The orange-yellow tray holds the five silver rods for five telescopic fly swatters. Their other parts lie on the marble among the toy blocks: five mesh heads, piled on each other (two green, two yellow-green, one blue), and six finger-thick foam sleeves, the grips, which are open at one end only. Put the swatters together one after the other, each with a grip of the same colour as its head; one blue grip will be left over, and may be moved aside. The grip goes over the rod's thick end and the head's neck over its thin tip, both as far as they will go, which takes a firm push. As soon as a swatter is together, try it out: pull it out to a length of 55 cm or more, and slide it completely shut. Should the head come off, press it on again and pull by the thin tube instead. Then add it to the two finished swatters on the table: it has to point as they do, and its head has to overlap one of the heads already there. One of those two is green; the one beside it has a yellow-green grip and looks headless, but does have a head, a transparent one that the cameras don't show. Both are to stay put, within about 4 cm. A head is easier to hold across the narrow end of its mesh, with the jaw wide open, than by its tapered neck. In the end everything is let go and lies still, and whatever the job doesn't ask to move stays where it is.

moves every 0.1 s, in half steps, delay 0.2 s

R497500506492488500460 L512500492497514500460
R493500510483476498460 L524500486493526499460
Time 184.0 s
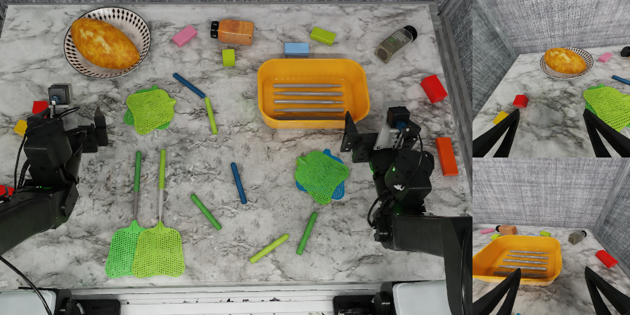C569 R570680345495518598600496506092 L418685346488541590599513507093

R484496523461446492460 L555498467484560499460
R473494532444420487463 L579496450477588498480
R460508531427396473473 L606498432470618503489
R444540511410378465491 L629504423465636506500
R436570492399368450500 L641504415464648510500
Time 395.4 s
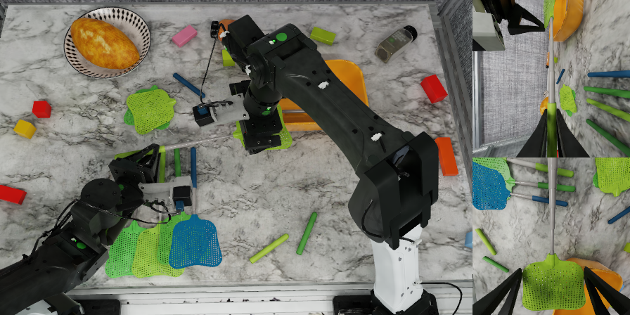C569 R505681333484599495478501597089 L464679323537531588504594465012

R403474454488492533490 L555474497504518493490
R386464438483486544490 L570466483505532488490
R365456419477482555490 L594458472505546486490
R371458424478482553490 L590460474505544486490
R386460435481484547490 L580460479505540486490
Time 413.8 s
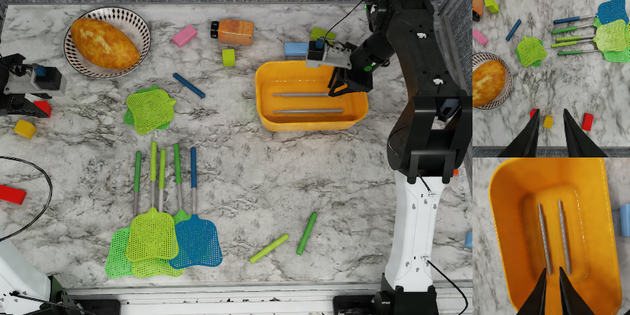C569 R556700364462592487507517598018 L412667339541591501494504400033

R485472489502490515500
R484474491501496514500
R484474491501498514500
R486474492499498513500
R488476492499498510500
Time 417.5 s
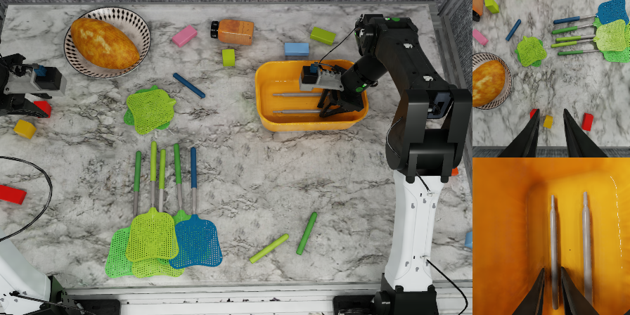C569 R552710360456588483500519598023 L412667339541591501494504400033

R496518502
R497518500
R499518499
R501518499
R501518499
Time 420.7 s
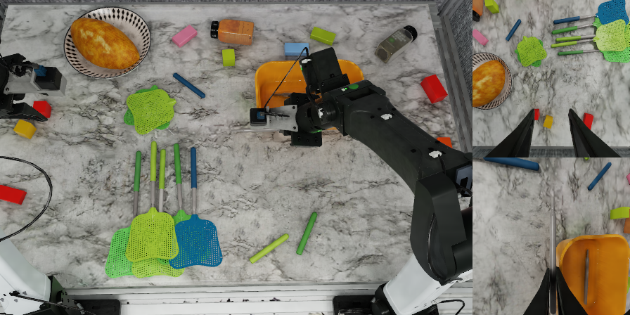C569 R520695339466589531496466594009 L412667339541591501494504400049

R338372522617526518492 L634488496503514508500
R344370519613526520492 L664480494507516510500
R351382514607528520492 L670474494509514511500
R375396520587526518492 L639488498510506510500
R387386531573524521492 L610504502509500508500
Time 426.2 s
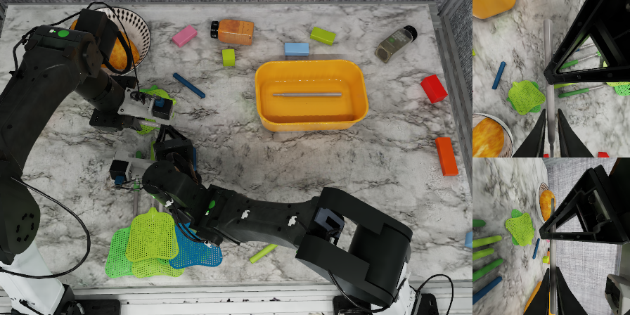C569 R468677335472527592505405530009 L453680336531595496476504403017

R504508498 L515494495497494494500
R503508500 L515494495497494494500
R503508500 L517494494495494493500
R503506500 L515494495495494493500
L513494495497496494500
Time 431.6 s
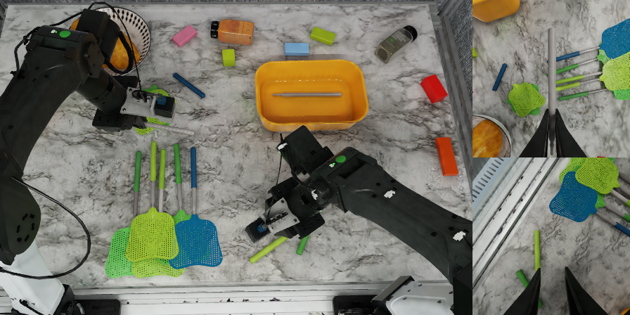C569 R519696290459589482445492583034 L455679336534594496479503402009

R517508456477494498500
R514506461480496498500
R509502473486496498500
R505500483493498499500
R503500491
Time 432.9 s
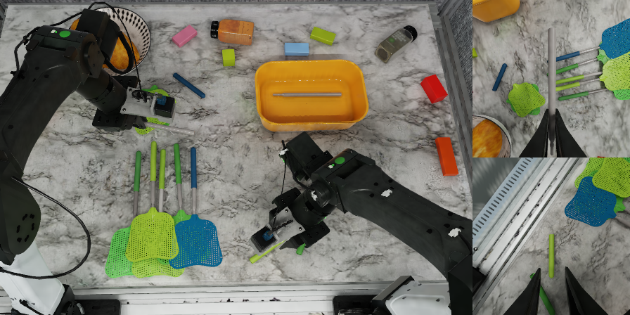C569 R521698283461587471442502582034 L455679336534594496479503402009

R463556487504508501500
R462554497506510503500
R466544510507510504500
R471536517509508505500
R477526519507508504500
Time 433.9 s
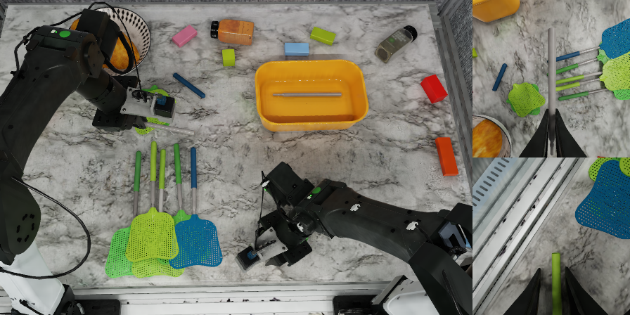C569 R515711277459587471444501583034 L455679336534594496479503402009

R497508509
R497508509
R499508507
R502506504
R503506506
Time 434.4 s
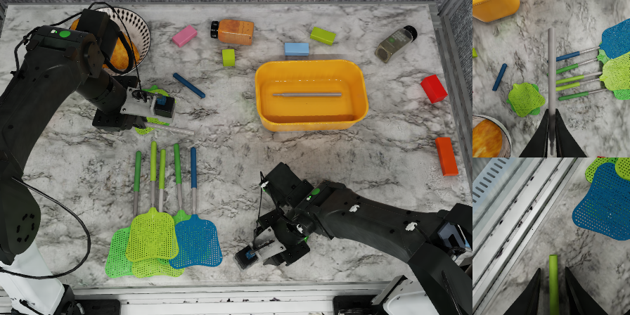C569 R514711278458587472445500584034 L455679336534594496479503402008

R504506504
R504506504
R504506504
R504506504
R504506504
R504506504
R504506504
R504506504503500497475
R504506504503500497475
R504506504503500497487
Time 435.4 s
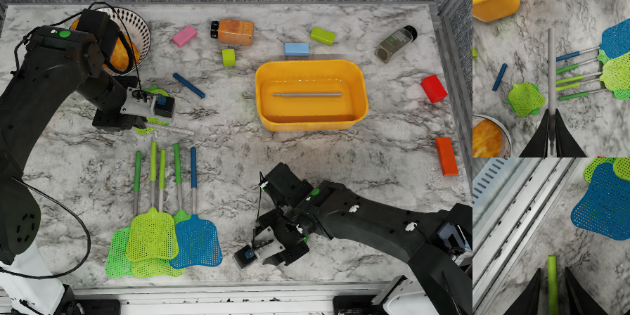C569 R513711278458586473446500584022 L455679336534594496479503402008

R504506504
R504506504
R503506503
R503506503501498499506
R503506503
R503486503506502500500
R503468503511506502500
R501428514527518512500
R494388524539526523500
R481376559554538533500
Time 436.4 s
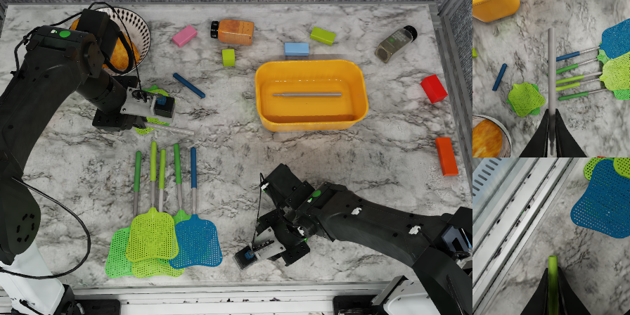C569 R515710279458589479448496585013 L455679336534594496479503402008

R474388587562546536500
R473418617570552530500
R466428643580556531500
R459418661593558529500
R456404674603560530500
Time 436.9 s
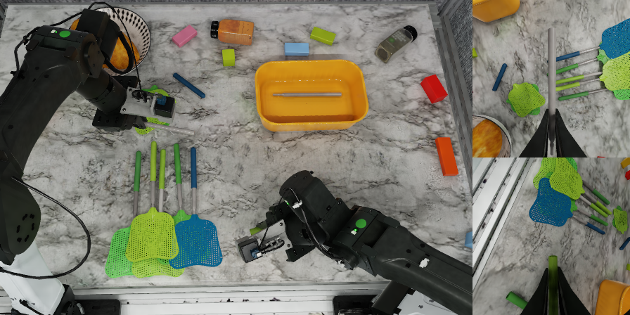C569 R513694293447580527473454584013 L455679336534594496479503402008

R450392675606558524500 L504496498500496500492
R450384672606556522500 L511494497500494500492
R443380644591544519500 L527490492500492500492
R434374619579534521500 L541486489501492501492
R431372583559520525500 L542486490501492501492
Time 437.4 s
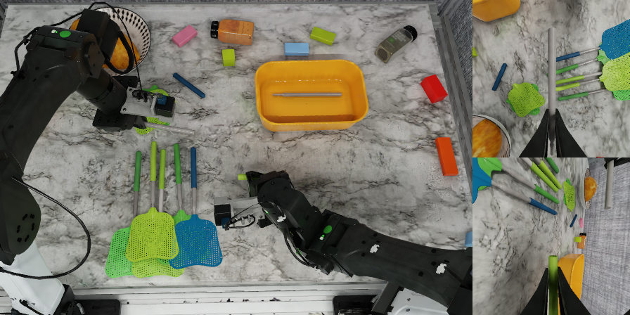C569 R508692320464554576491417554012 L456679335534594495480502402008

R438386555542510525500 L534486496504494501492
R460410531528504520500 L517486502506494500492
R471432519519500518500 L506486508507494501492
R476446514513498515500 L503486508507496501492
R476450511512498514500 L500486508508496500492
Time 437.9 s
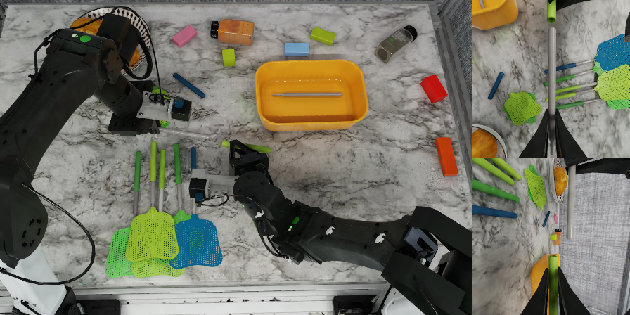C569 R501682329470534589499407536012 L462679333533594493482499402008

R476450511512498514500 L500486508508498500492
R476450511510496512500 L502486507508498500492
R479456508509496514500 L502488507507498501492
R487470505506496508500 L502492504
R492482500503498506500 L500496503
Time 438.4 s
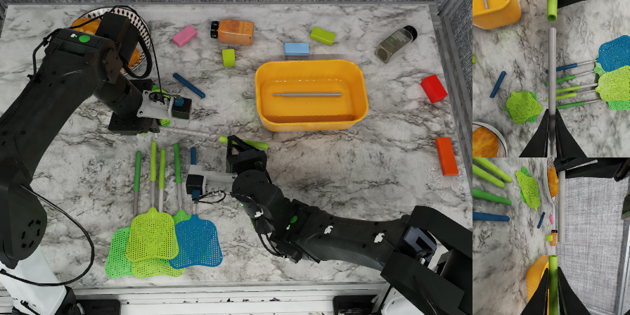C569 R499678330469530590503405532012 L462678334534594496483501401008

R496488499
R496490499
R499494499
R499494499
R499494499
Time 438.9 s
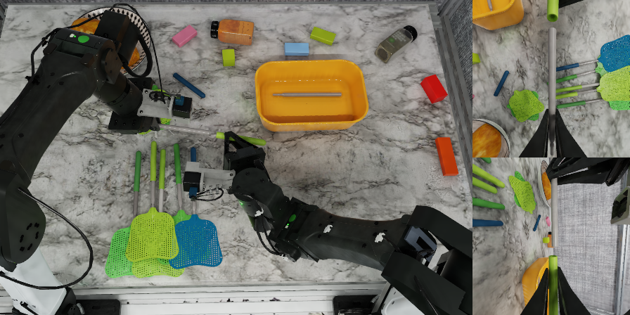C569 R498677331468528590504405531012 L462678334533594497483502401008

R500494500
hold
hold
hold
hold
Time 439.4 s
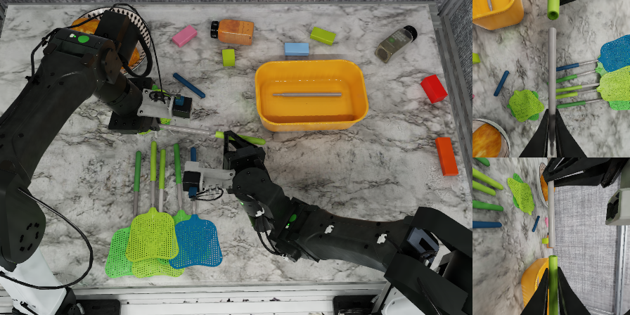C569 R498676331467527590505405531012 L462678334533594497483502401008

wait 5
R497504497
R493504496
R491504497
R492506500
R496510502
R499512501
R501516501
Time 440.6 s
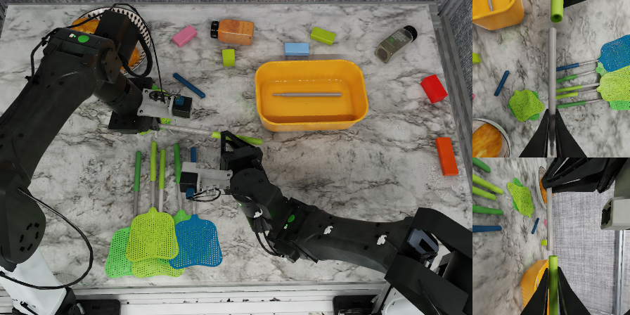C569 R496674330466527590505405530013 L462678334533594497483503401008

R503518503
R503518503
R504518501
R504518501
R503514500
R501508501
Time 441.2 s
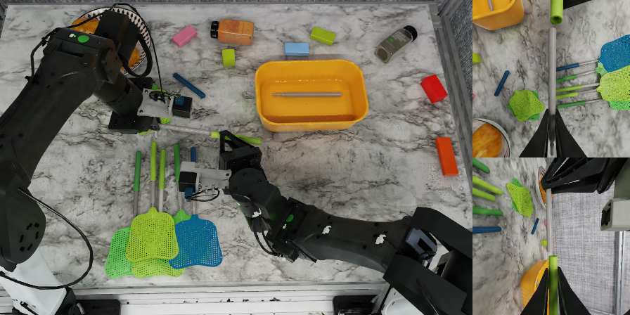C569 R496675330466527590505405531013 L462678334533594497483503401008

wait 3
L503502497
L507502495500502500492
L511502494500504500492
L517502491500506500492
L518502492
L518502495
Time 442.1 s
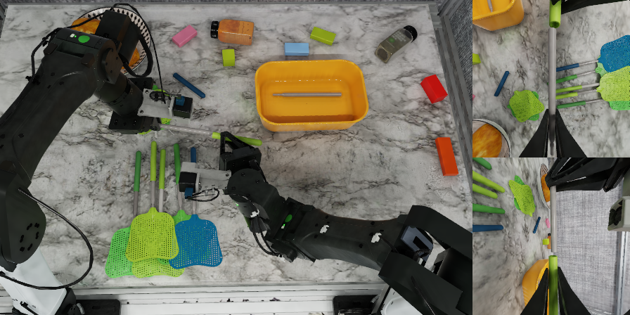C569 R496676330467528590504405531013 L463678334533594497482503402008

L518502495
L520502496
L520502496
L517502497
L514502497
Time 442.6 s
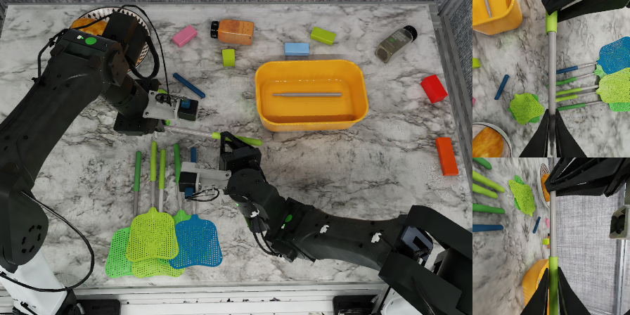C569 R496676330467528590504405531013 L465678333532595497481503402008

L511502497
L511504497
L510504498
L508504497
L506504497
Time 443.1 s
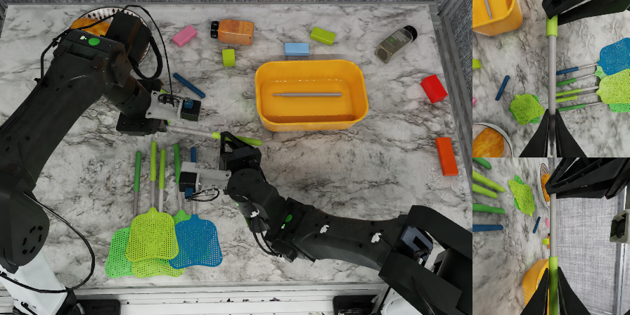C569 R496676330467528590504405531013 L466677333532595497481503402008

L504504498
L504504498
L503504497
L503502497
L503504497
L503504497
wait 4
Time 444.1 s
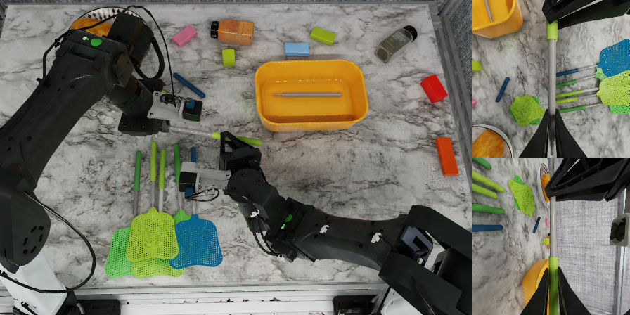C569 R496676330467528590505405531013 L466678333533594497481503402008

R496500499 L503502500500504497492
R494502497500498500500 L507502501500506494492
R487500496499494501500 L523500496497508492492
R481498494500490503500 L535496492498508490492
R484496494500492503500 L538492492500508492492
R488496495 L534490493501506496492
R490496496 L535490492501504496492
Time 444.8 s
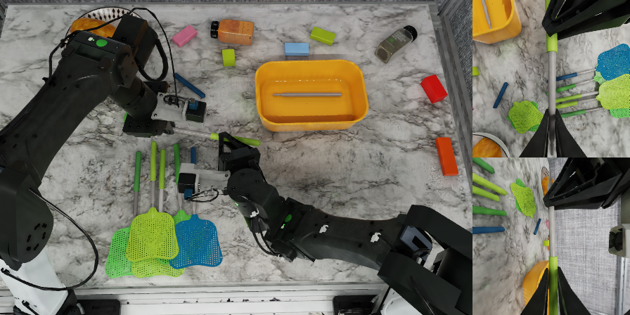C569 R496677330466528590504405531013 L469679333536593495479502402008

R488496495 L541490491501504496492
R487496496 L542490490500504494492
R487494496500494503500 L542490490500504494492
R486494495500494503500 L538490489498506493492
R483492495502492504500 L535488489500506492492
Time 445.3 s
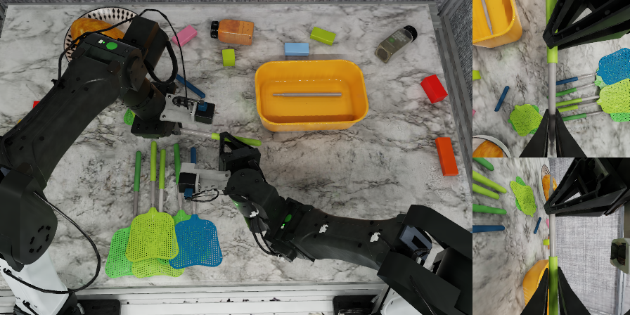C569 R496677330467529590504405532013 L473679332535594495480502402008

R483490495502492504500 L531488490500508492492
R483490495502492504500 L531488490500508492492
R484490494502492504500 L531488490500508492492
R484490494502492504500 L531488490500508492492
R483490495502492504500 L531488490500508492492
R484492494502492504500 L529488492501508490492
R486492495502494504500 L528490490501508490492
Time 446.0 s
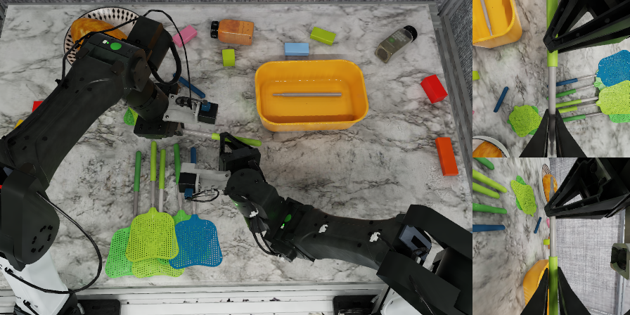C569 R496677330467529590504405532013 L473679332534594495481502402008

R486492495502494504500 L528490490501508490492
R486492495500494503500 L528490490501508490492
R486492495502494504500 L528490490500508492492
R486492495502494504500 L528490490500508492492
R486492495500494503500 L528490490501508490492
R484492494500492503500 L527490492501508490492
R484492494500492503500 L527490492501508490492
R484492494500492503500 L525490491501508490492
R484492494500492503500 L525490491501508490492
R480494492499490504504 L526492489498506490492
R476496491499488504500 L525492488497504492492
R461492483497482506500 L542486481495508485492
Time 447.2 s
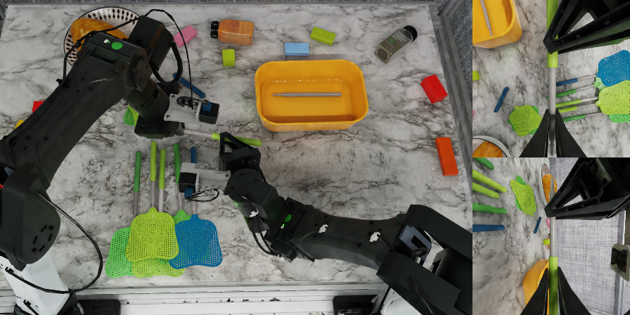C569 R496677330467529590504405531013 L474679332534594495480502402008

R445488477497474509500 L559480475493512478492
R431484469498466511500 L575474466492514471492
R419478461498460514500 L588468461490518464492
R405470450498452517500 L607458449488522454492
R387464439497444521500 L631448438485528445492
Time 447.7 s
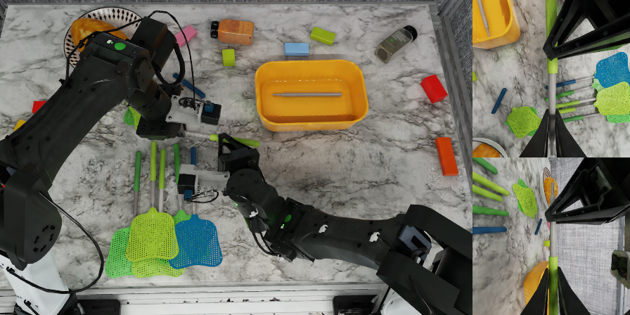C569 R495677330464529589503405532013 L475679331533594493481499402008

R386462438497444521500 L645446435487528444492
R390460439497446521500 L655444436488530442492
R397460443498448520500 L658442439489530444492
R412462451499456518500 L647444448490524447492
R410458450499454521500 L662440443489524444492
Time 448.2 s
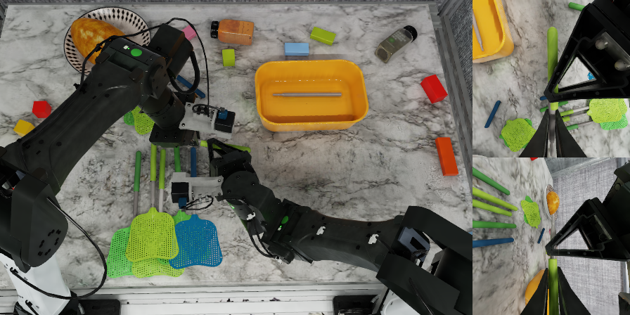C569 R490677327457530585502406535013 L481678326535593488478496403008

R409458448501454520500 L659440443492524444492
R407456447501454520500 L656438443492524444492
R403454446502452521500 L652436442492526441492
R403452446502452521500 L652436442493526439492
R403452446502452521500 L651434443493526439492
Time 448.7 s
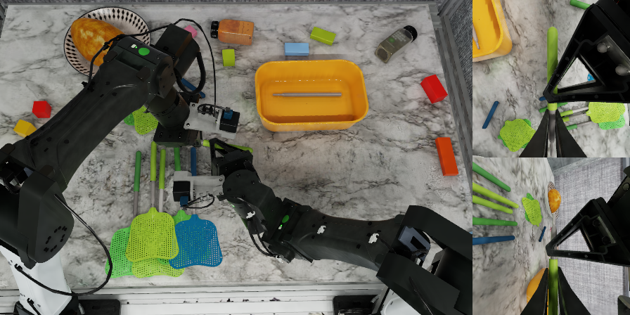C569 R491678327458532585502407536013 L482679326533593487479494402008

R403452446502452521500 L651436443493526439492
R403450446504452523500 L651434443493528439492
R402450444502452521500 L651434443493528439492
R403452446502452521500 L651434443493528439492
R403450446504452523500 L651434443495528438492
R402452444502452521500 L651434443493528437492
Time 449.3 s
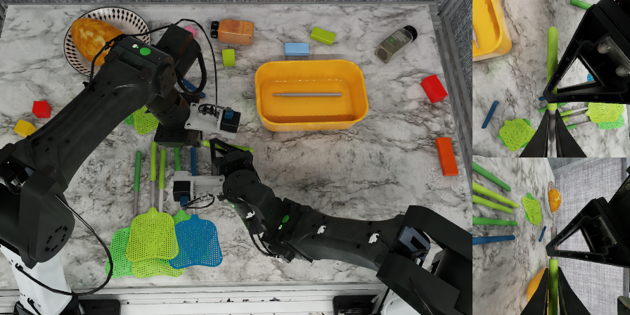C569 R491678327458532585502407536013 L482679326533594487480494402008

R403452446502452521500 L651434443493528437492
R403450446502452521500 L651434443493528437492
R500500500500500500500 L500500500500500500492
hold
R503502503 L497500500
R503502503
R503502503500498500490 L503498503501502496540
R503502503 L504498501501502496540
R507504504 L499500504501500499540
R517508508500508494490 L481504518504496504540
R522508509501510496490 L477504519506496505539
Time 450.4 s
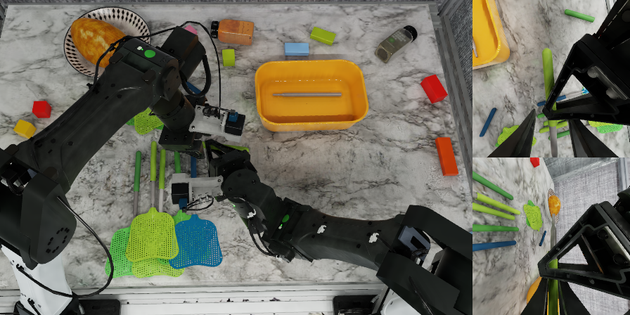C569 R489678327453531583503407536012 L486678324536592484476492403052

R523508510501510493490 L477506519506496508521
R522508509501510493490 L479506516506496508500
R519510506500508494490 L479506514505496507500
R516510504500506494490 L483504512505496507500
R513510501498504496490 L489504506
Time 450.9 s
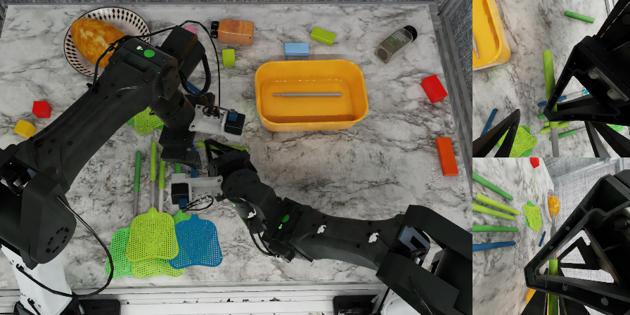C569 R489677327453530583503407535012 L485678325536592485477494403091

R508510500 L486490503
R508510500 L482476505
R530506497 L467468524500490503500
R551502498501500499490 L455466546500482503500
R596488494506498500490 L448500577499466507500
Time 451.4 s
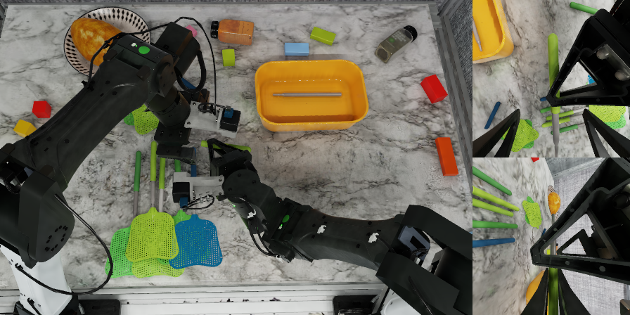C569 R491679327456532584501407536012 L482676328535593489480496402091

R624464493512494505490 L447540598498452511500
R609450492513492509490 L450572612495442514500
R572450493515488511490 L455584625496436516500
R518462492512486508490 L459578623502440513500
R493478490506484505490 L462574612503444511500
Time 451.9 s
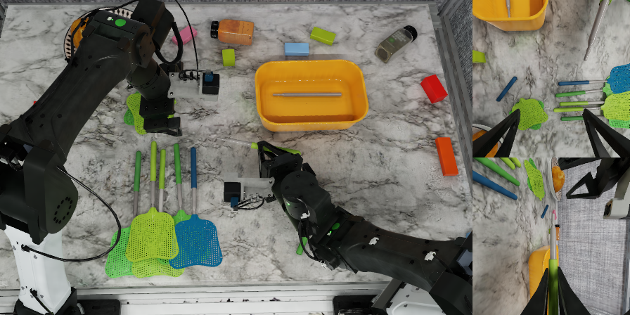C569 R517679328463531587501406534012 L471683347530595497507495400091

R483482492504488504490 L467568576502456507500
R486480495505490507490 L474566552502468504500
R488480495505492507490 L483550530503480503500
R490480496505494507490 L489542517503486500500
R491482497506496505490 L495532509500492500500
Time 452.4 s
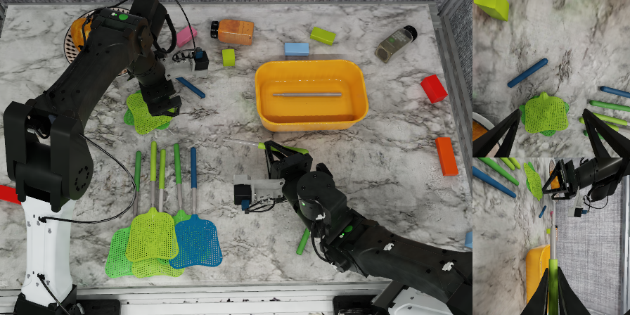C569 R517678326458531585499406534012 L464696362524597505531498405091

R494486500504498504490 L499522504499494499500
R496492499 L500514503
R499496499 L500514500
L501514499
L500514497497494500500
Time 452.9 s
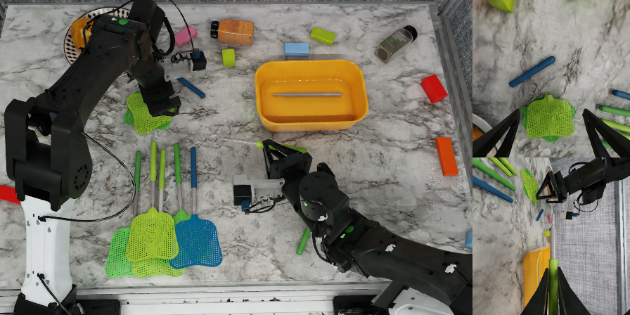C569 R516676326456528585501405532012 L463699363524597507532499405091

L500514497
L500512497
L501506499
hold
hold
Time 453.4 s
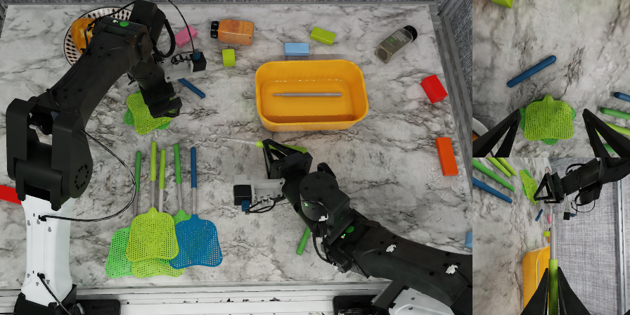C569 R516676326456528585501405531012 L463700363524597507535498406091

hold
hold
L496510504504502504500
L490522507509500508500
L490528507507500507500
L492522509507502504500
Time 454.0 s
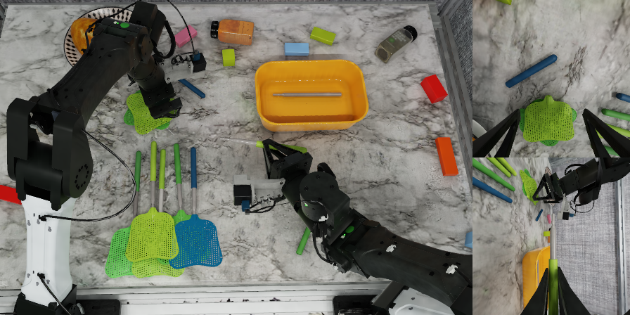C569 R516676326456528585501405531012 L463703362522597507536498407091

L498504514508502500500
L498504511508502500500
L496506507506502500500
L495502506
L493498507
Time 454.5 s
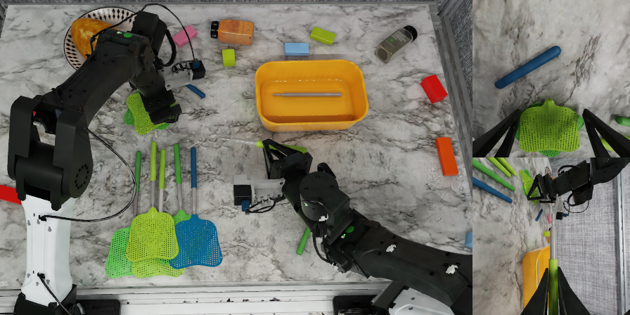C569 R516676326456528585501405531012 L462708362520598508536500407091

L492498506
L489498503
L489496500
L484494499
L481494496
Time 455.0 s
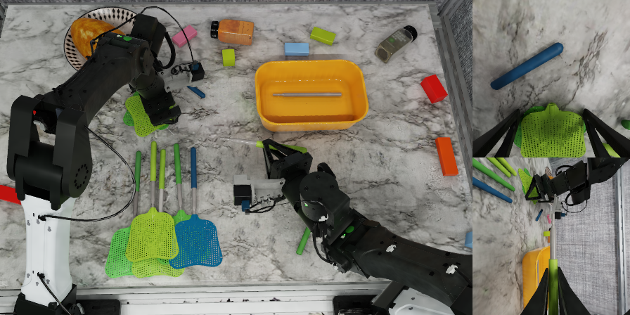C569 R516676326456528585501405531012 L461709363521597509536501407091

L483494498
L484494496
L484494496502504504500
L484494496502504504500
L484494496502504504500
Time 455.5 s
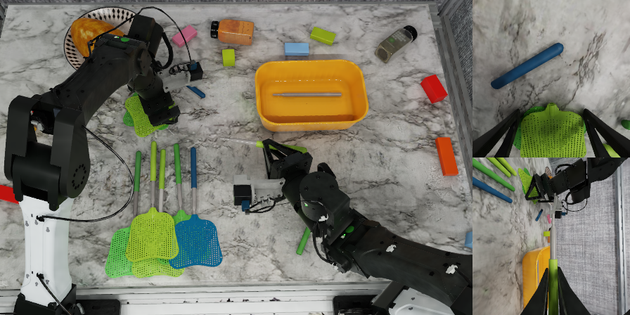C569 R516676326456528585501405531012 L461709363523597509537500407091

L484494496503504506500
L486494498500504506500
L490494499
L493494502
L496494502
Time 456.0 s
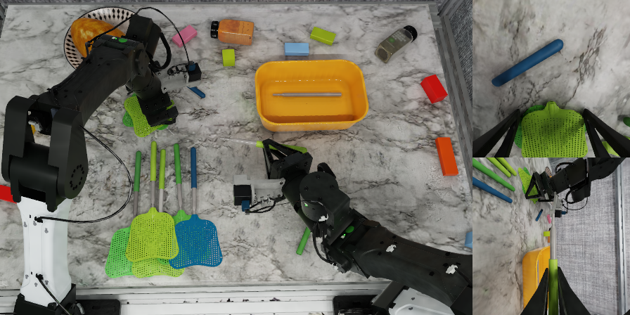C569 R516676326456528585501405531012 L460709363523597510535502406091

L496496502
L500496503
L503496503
L506496503
L507496504
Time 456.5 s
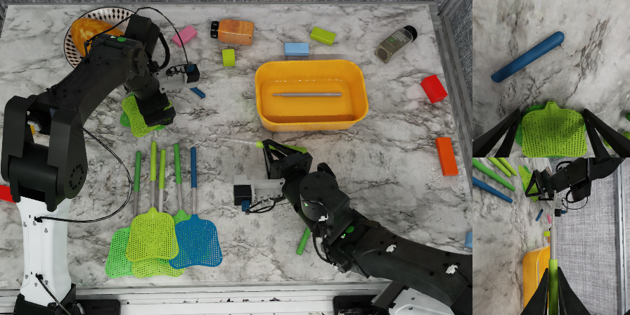C569 R516676326456528585501405532012 L458709362519598510534502406091

L507496504
L507496504
L509496505
L509492503501494496500
L508490500501490496500
L504492496500490497500
L501494493500492497500
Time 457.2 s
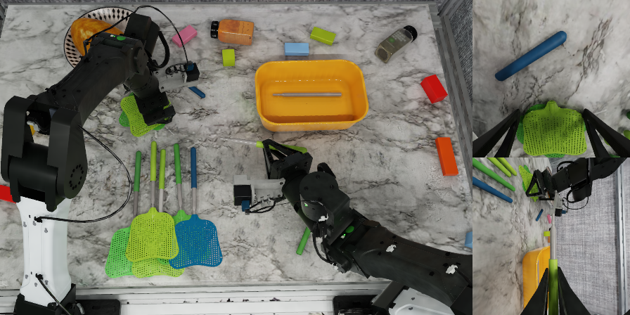C569 R516676326456528585501405532012 L458708363519598510536503407091

L498496490
L497496489
L497496492
L497496492
L498496493
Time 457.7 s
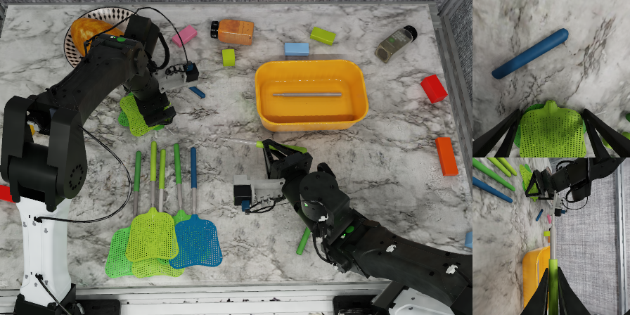C569 R516676326456528585501405532012 L458709362519598510538502407091

L498496493
L498496493
L498496493
L498496493
L500496494
L500496497
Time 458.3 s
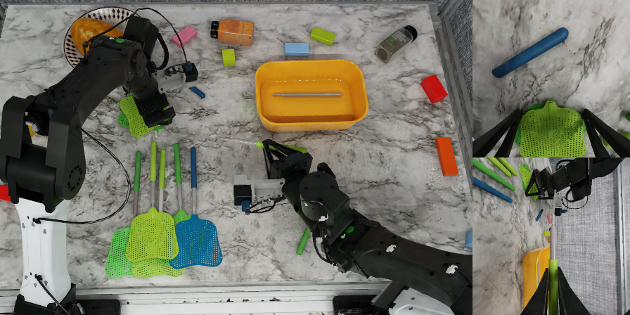C569 R516676326456528585501405532012 L458709362519598510538502408091

L501496499
L501496499
L501496501
L501496501
L501496501
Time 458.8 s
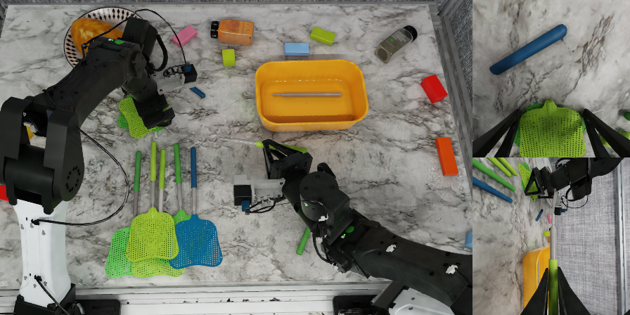C569 R516676326456528585501405532012 L457709361519598510539502408091

hold
hold
hold
hold
hold
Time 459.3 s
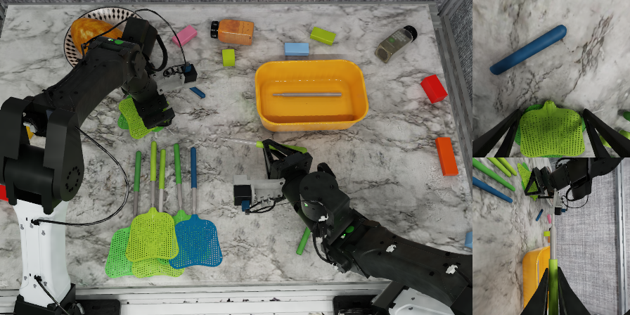C569 R516676326456528585501405532012 L457709361520597510539502408091

L500496503501496499500
L499494504501490501500
L499494504500490500500
L499496504501494501500
L499498504
L499498504
L499498504
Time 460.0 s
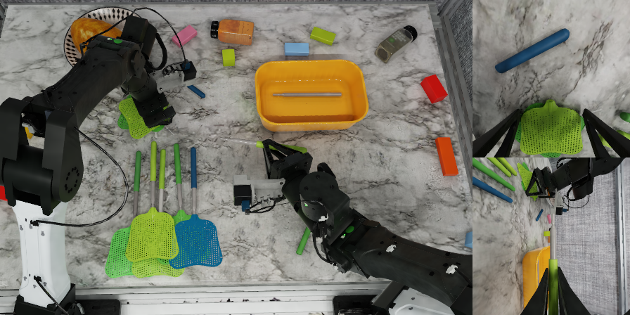C569 R516676326456528585501405532012 L457708361520597511542501409091

L499498504
L499498504
L499498504
L499498504
hold
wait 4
